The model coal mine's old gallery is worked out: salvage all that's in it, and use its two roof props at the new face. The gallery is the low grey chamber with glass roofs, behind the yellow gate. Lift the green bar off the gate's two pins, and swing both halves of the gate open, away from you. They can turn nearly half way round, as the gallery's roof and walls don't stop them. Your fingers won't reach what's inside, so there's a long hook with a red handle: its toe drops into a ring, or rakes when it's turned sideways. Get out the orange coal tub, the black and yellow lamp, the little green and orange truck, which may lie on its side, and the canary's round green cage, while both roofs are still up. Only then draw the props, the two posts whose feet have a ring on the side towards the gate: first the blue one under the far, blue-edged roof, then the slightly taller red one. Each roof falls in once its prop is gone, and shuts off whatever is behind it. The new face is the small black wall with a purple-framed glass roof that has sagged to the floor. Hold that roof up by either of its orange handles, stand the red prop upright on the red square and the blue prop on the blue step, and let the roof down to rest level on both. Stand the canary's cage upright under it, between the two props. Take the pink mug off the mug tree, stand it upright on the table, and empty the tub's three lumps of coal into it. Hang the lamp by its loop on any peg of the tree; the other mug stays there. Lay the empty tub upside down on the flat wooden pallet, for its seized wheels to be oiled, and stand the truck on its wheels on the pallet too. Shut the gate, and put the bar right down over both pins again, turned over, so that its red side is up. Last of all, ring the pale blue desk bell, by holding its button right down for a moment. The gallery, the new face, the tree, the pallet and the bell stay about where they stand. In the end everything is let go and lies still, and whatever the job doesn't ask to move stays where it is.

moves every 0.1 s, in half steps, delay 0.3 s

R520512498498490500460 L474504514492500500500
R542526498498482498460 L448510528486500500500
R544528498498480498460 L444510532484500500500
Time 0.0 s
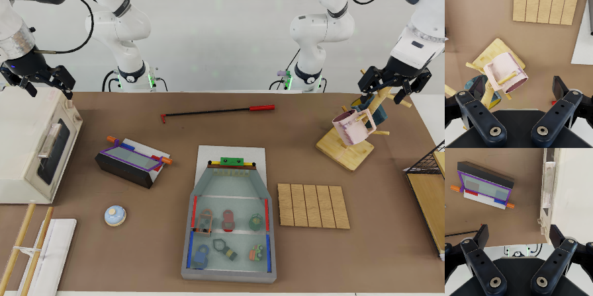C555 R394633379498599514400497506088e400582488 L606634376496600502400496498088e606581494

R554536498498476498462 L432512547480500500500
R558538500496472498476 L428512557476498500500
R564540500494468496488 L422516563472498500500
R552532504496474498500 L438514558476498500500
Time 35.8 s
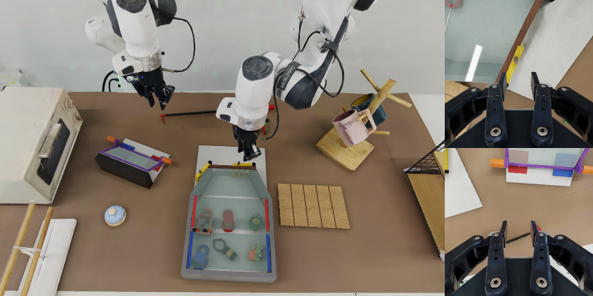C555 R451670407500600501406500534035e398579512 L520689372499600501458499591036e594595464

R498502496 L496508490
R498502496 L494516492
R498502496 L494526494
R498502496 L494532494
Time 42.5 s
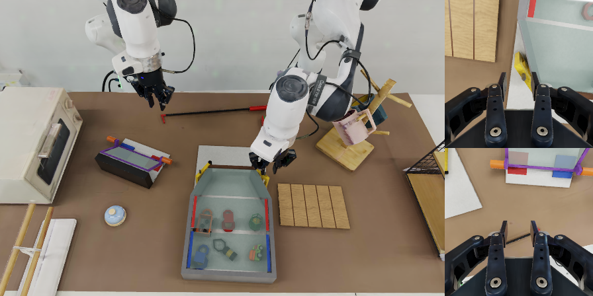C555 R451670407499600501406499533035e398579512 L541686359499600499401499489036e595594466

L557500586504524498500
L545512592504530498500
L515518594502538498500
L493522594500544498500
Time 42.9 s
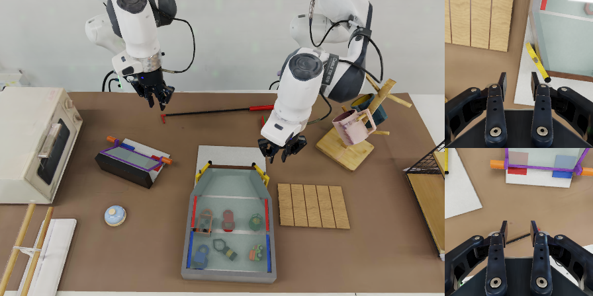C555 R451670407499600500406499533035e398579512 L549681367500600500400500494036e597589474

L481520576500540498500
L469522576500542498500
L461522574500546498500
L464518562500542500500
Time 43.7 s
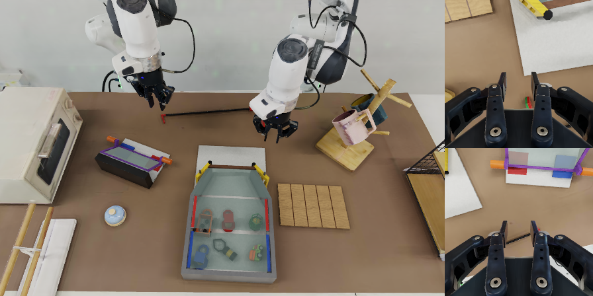C555 R451670407499600500406499533035e398579512 L543688390501600502405501530036e596583489

L457518570500546498500
L462514562500542500500
L460516566500544500500
L457516570500548500500
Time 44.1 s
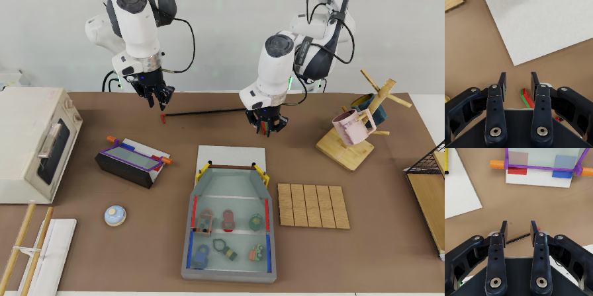C555 R451670407499600500406499533035e398579512 L538691399503600502411501546036e595582493

L464512562500542500500
L460514566500544498500
L457516570500546498500
L460512562500542500500
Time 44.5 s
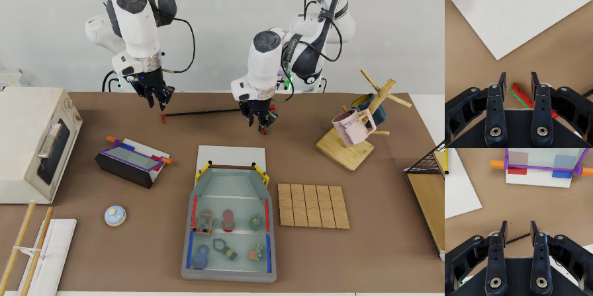C555 R451670407499600500406499533035e398579512 L533694409503600503421501562036e595582497

L456514566500544500500
L455514570500548500500
L462512560500544500500
L458514566500546500500
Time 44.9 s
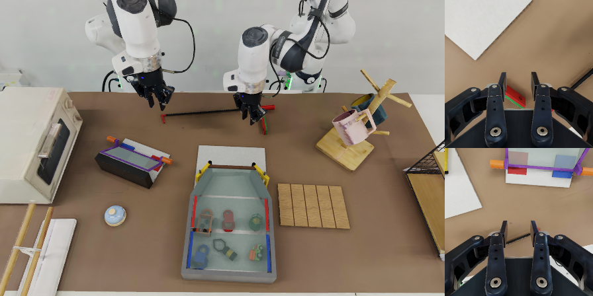C555 R451670407499600501406499533035e398579512 L528698418504600503434501575036e594581501

L453514570500548500500
L458512560500542500500
L456512564500544500500
L458512562500544500500
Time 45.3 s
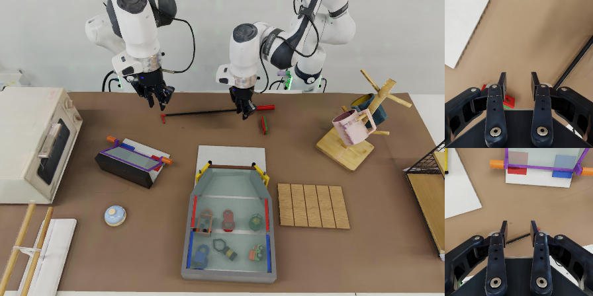C555 R451670407499600501406499533035e398579512 L522701428505600503450500587036e593581503

L460510560500542500500
L468504544498532500500
L472502536498528500500
L474500530498526500500
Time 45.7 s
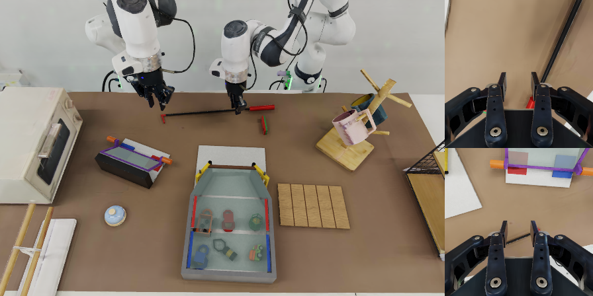C555 R451670407499600501406499533035e398579512 L517704438506600502467500594036e593581505

L476500528500526500500
L476500526500524500500
L476500522500522500500
L476500520498520500500
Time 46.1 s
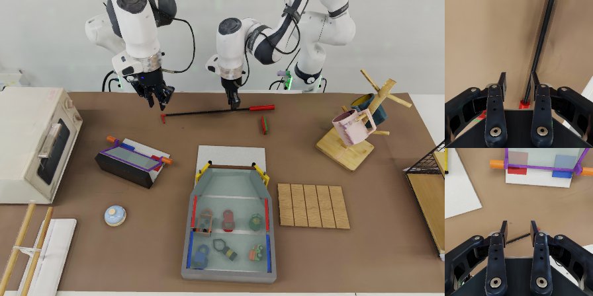C555 R451670407499600501406499533035e398579512 L514706443507600502476500597036e592581506

L476500520498520500500
L476500520498520500500
L478500518500520500500
L482498510500518500500
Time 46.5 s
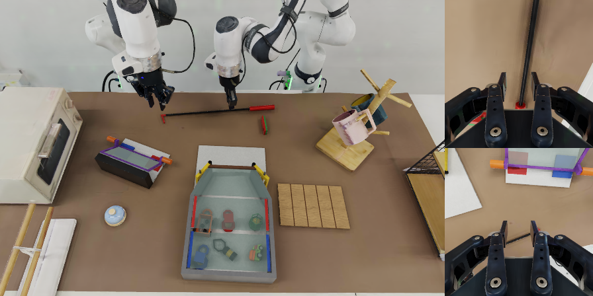C555 R451670407499600501406499533035e398579512 L513706446507600502482500598036e592581506

L484498506498514500500
L484496502498512500500
L486496502498510500500
L486496502498510500500
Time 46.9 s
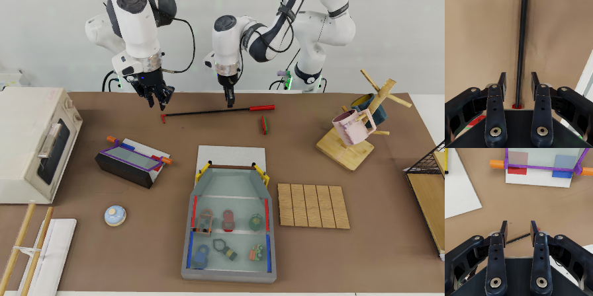C555 R451670407499600501406499533035e398579512 L512707448507600502485499599036e592581506

L486496502498510500500
L486496502498510500500
L486496502498510500500
L486496502498510500500
L488496500500510500500
L492496496500506500500
L494496492
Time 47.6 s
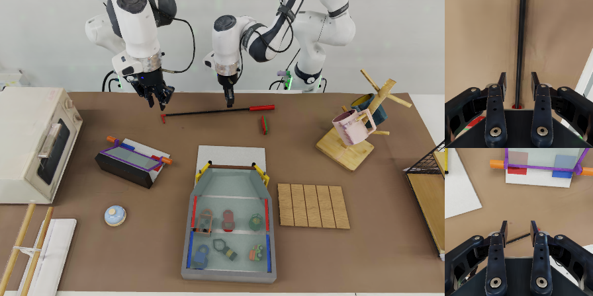C555 R451670407499600501406499533035e398579512 L511707449507600501488500599036e592581507

L496496490
L496496490
L496496490
L496496490
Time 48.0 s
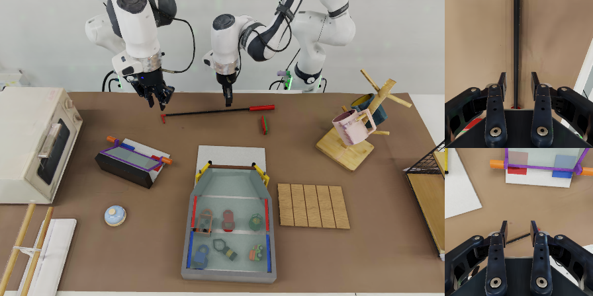C555 R451670407499600501406499533035e398579512 L510707449506600501490500599036e592581507

L496496490
L496496490
L496496492
L498498496
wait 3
L502512500500502498495
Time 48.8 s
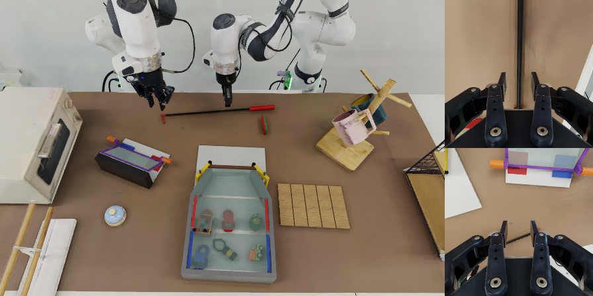C555 R451670407499600501406499533035e398579512 L510706448506600500490500599036e592581507

L502520500500502498495
L504532500500502498495
L506544500
L506552500
L506554500
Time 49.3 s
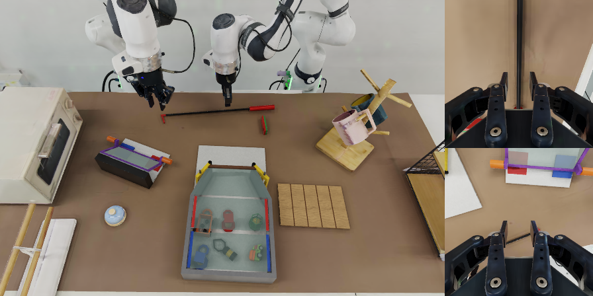C555 R451670407499600501406499533035e398579512 L510707448507600500491500600031e591581505

L504548502
L502534502
L502522502
L502518502
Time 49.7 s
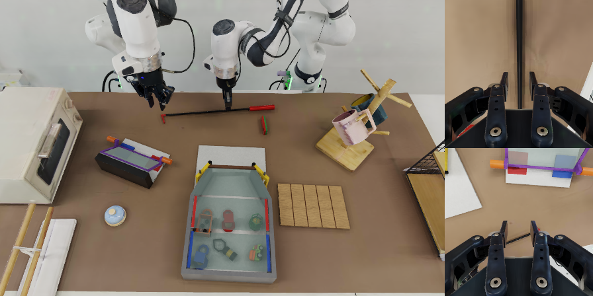C555 R451670407499600501406499533035e398579512 L511712448507600501492499600031e590582503

L502520502
L504526502
L504530502
L504534502
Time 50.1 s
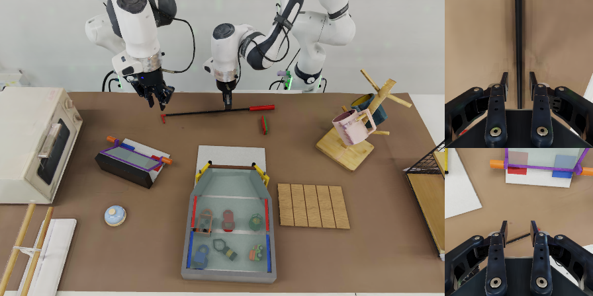C555 R451670407499600501406499533035e398579512 L511713448507600501492499600031e590582501

L502536502
L502530502
L502524504
L502518502
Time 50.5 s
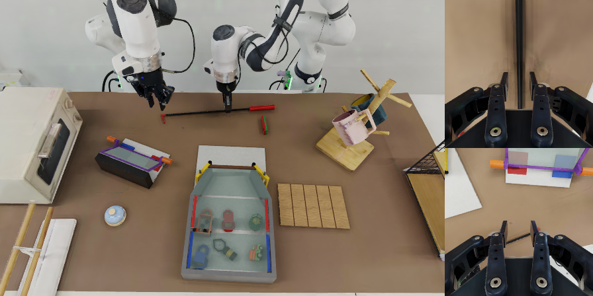C555 R451670407499600501406499533035e398579512 L511716448507600501492500600031e589582499

L504514502
L504514502
L504512502
L504514502
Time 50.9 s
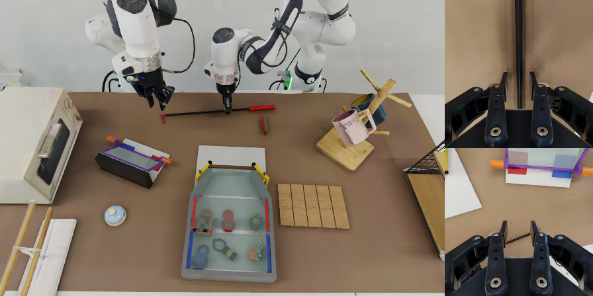C555 R451670407499600501406499533035e398579512 L511717448507600501492499600031e589583498

L504514502
L504514502
L504514502
L504514502
L502512502
L502508502
L500504502
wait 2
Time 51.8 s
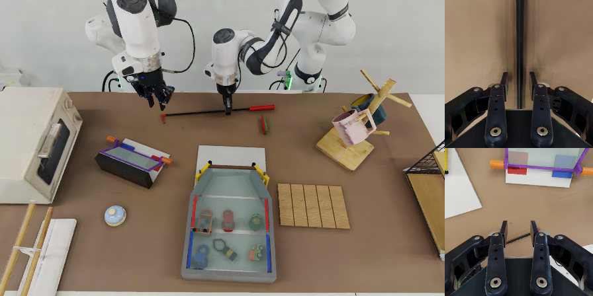C555 R451670407499600501406499533035e398579512 L511719448507600501491500600031e589583498

L500498500
L500496500
L500496500
L500496500
L500496500
L500496500
L500496500
L500496500
L500496500
L500496500
L500496500500498500470
L500496500500498500470
L500496500500498500470
L502498500500498500485
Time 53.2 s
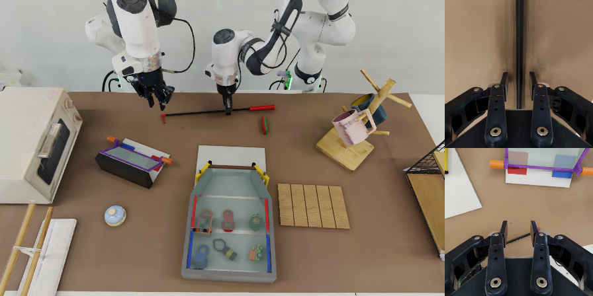C555 R451670407499600501406499533035e398579512 L511719448507600501491500600023e589583497

L502498500500500500492
L502498500500500500492
L502498500500500500492
hold
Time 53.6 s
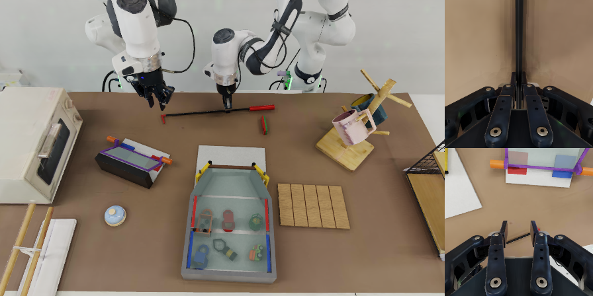C555 R451670407499600501406499533035e398579512 L511718448507600500490500600009e589583498

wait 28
R502500500500502500505 L498468502
R500500500500502500505 L498438502
R500500500500500500505 L500438502
L512430508504486502492
L522432520508474504492
L532450530514464508492
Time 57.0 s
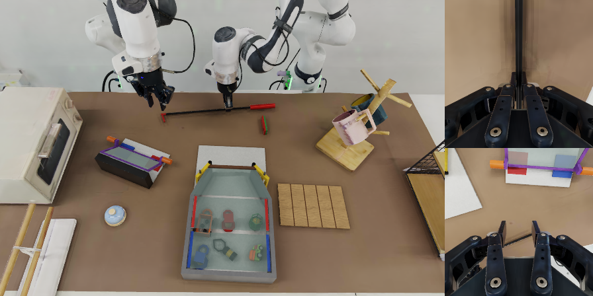C555 R451670407499600501406499534040e398579512 L511714448506600501490499600009e590582502

L538468532516458508492
L540482534516456508492
L536490534516454508492
L528488530516452508492
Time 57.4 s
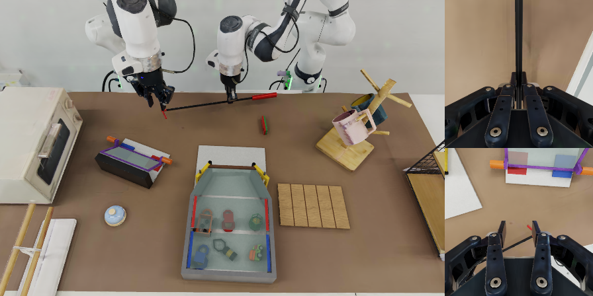C555 R451670407499600501406499534040e398579512 L515705452500600510472491596009e595581512

L522486528518448508492
L514480524518448508492
L510478520518448508492
L504478516518448508492
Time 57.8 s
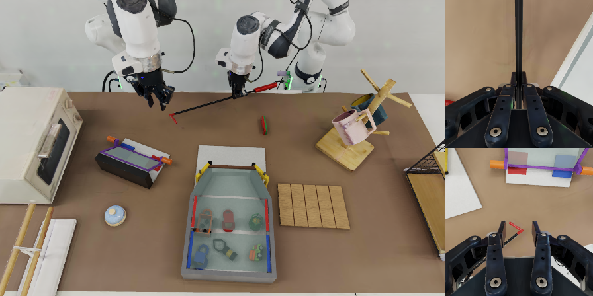C555 R451670407499600501406499534040e398579512 L518704455492598517455481587009e598581518

L502482514518450508492
R522506520496498498500 L498486510518452508492
R542514540494496498500 L496492506518454508492
R544514544494496498500 L498496506514464506492
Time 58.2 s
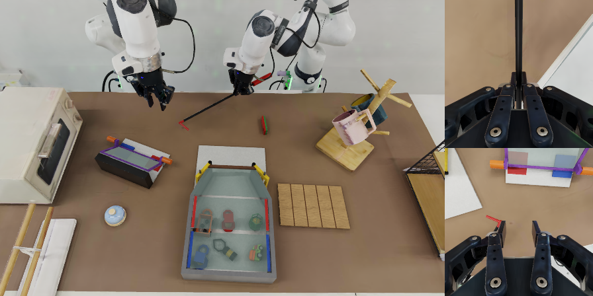C555 R451670407499600501406499534040e398579512 L519700457480596522437471572009e600581522

R552516558494496498500 L496500504512468504492
R554516564494496496500 L496504500510470504492
R559518570492496496500 L492506498508468506492
R546514554494500496500 L494506498506474504492
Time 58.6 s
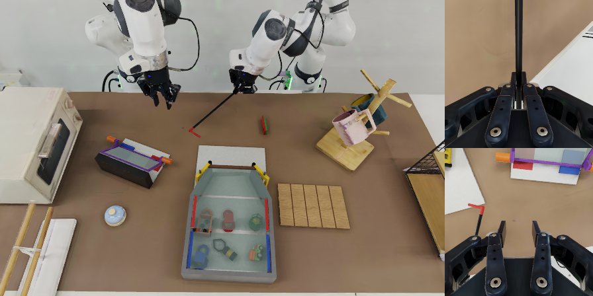C555 R457673411500600498405501530040e398579514 L518699457471593524427462557009e602581524

R546514556492500496500 L496508498506474504492
R550514558492498496500 L494510496506474504492
R558518566492498496500 L492512494508470506492
R546514554494498498500 L494510496506476504492
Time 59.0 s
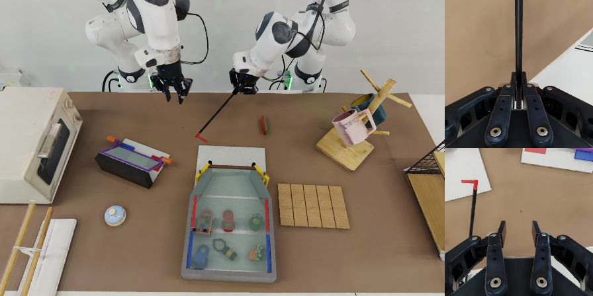C555 R465675420502600495404503527040e396580518 L517700456464590523423457547009e602581524

R548514556494498498500 L494514494506476504492
R550514556494498496500 L492516492506474504492
R560518564492498496500 L490520490508472506492
R546514552494500496500 L492518494508478504492
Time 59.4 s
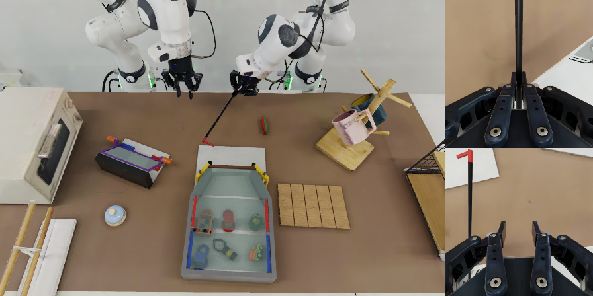C555 R473678428503600492403505524040e395580521 L517701455458588521420453538009e603581524

R548514556494500496500 L490520492508478504492
R550514556494498496500 L488522488508476506492
R560516564492498496500 L486526484508474508492
R548512552494498498500 L488526488508480504492
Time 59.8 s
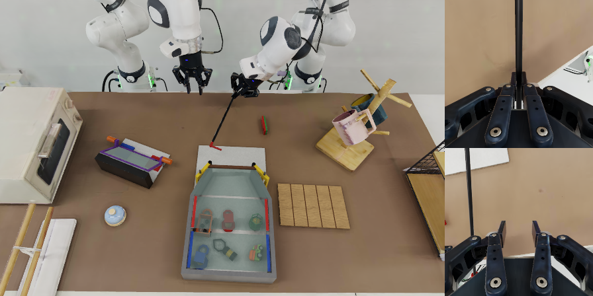C555 R481681436505599489403508521040e395580523 L516702453452586517419449528009e603581524

R550514556494498498500 L486530486508482504492
R552514556494498496500 L484530482510480506492
R562518562492498496500 L482532476510478508492
R550516550494498496500 L484530482508484506492
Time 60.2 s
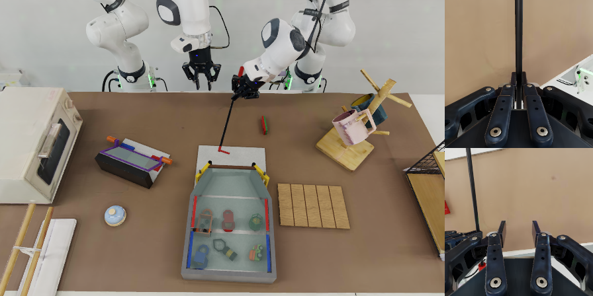C555 R489683444507599485402509518040e396581524 L516703451446584513418445518009e603581523

R552518552494498498500 L488526490508490502492
R556520554496496498500 L488522496506496500492
R564522556494496498500 L488518498
R556522548 L488514498
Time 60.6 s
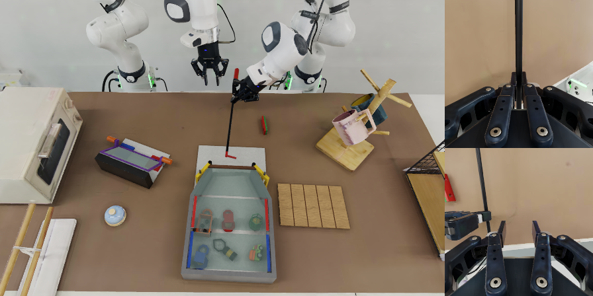C555 R497685452509598482402512515040e396581525 L515705448442581509420441509009e602580521

R552522542496498500500 L488516498
R546520532496498500500 L488516500
R544518526 L488516500
R542514524496498500500 L488516500
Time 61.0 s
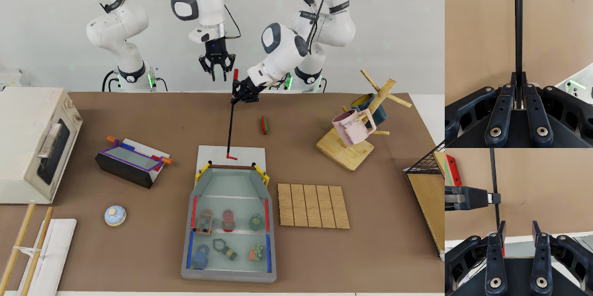C555 R504688461512597479402514512040e398581526 L515705448441581509420441509009e602580520

R538512520 L488516498
R536508516 L488516498
R534506512 L488514498
R534504510498500500500 L488510498
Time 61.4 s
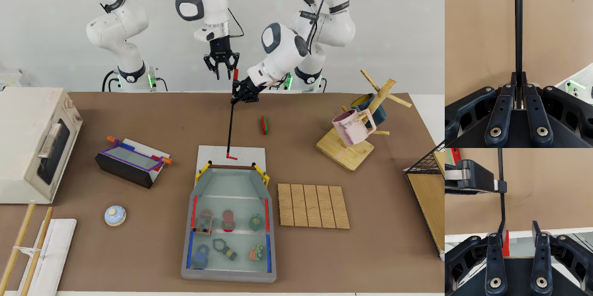C555 R508690465513597478402516510040e400581525 L515705448442581509420441509009e602580520

R534504510 L488508496
R534506510498498502500 L488508496
R530504508 L488508496
R526502504 L488508496
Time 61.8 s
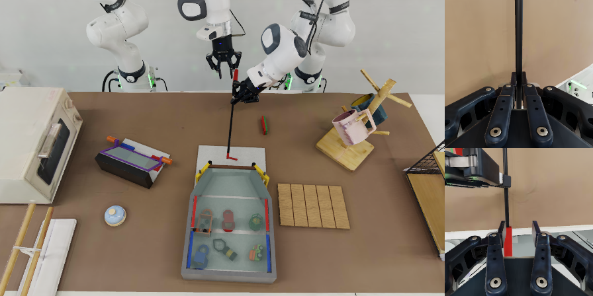C555 R509691467514596477402516510040e401581525 L515706449442581509420441508009e602580519

R524500498 L488508496
R522500496 L488508496
R520500496 L488506496
R520500496 L488504496
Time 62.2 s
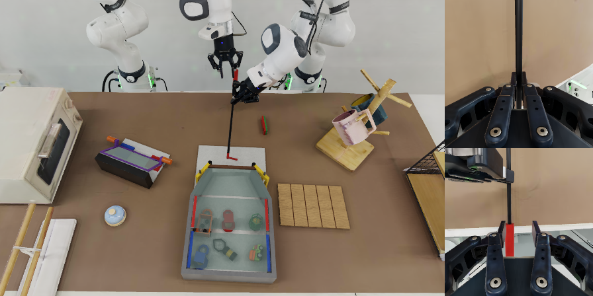C555 R511691469513596477402516508040e401581525 L515706449442581509420441508009e602580518

R520500496 L490502496
R520500496 L494500496
R520500496 L496498498
R518502496 L496498498
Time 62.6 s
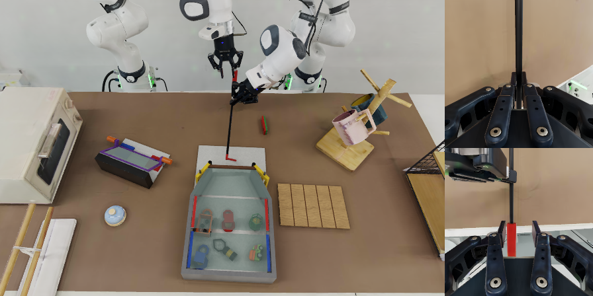C555 R511691469513596477402516508040e402581524 L514707448442581510419441508009e601580517

R512502496 L498498498
R504502496 L498498498
L498498498
R496498498 L496498500
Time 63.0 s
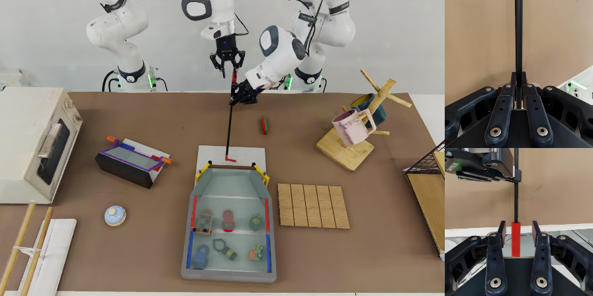C555 R513691469513596477402516509040e403580523 L514707448442581510419441508009e601580516

R496498498 L496498500
R496496498 L498498500
R496498498 L498498498
R494498498
